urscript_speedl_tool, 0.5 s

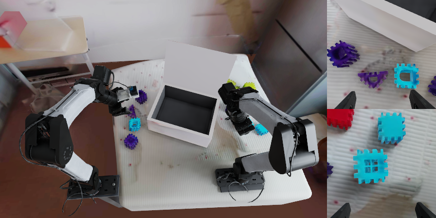R 344 775 398, 43 90 5, 30 -9 -95, 84. L -168 739 478, 49 84 21, 21 12 -97, 69. Camera 865, 0 85 53, 100 1 0

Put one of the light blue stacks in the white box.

speedl(in_tool([0.002, -0.005, 0.000, 0.02, 0.03, 0.01]), a=5) # right
rq_move(31) # right
speedl(in_tool([-0.038, -0.003, 0.016, 0.00, -0.03, -0.12]), a=5) # left
rq_move(74) # left
